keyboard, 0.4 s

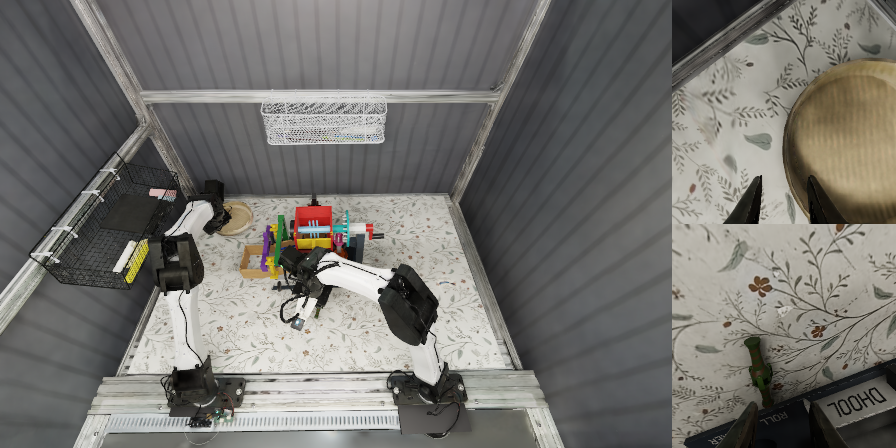R -82 816 353, -11 99 5, -93 -12 34, 36. L -473 829 659, -39 87 31, 63 0 78, 30. Camera 894, -1 78 63, 100 1 0

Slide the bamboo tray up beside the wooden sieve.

R> a1 r1 w1 q1 L> x1
